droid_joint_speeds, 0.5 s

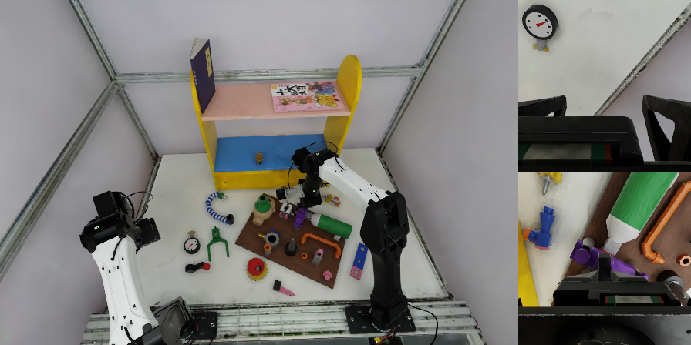R joints 27 119 109 -78 -2 -64, 361 -114 122, 2 5 -100, -100 -1 -2, 14. L joints 29 62 68 -73 -1 1, 197 416 218, 35 22 -91, -47 88 3, 73. Camera -118 62 877, 65 -1 -76, -3 -100 -2

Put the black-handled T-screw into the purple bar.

[0.00, 0.00, 0.00, 0.01, -0.01, 1.87, 1.00, 0.00, 0.00, 0.00, 0.00, 0.00, 0.00, 0.21]
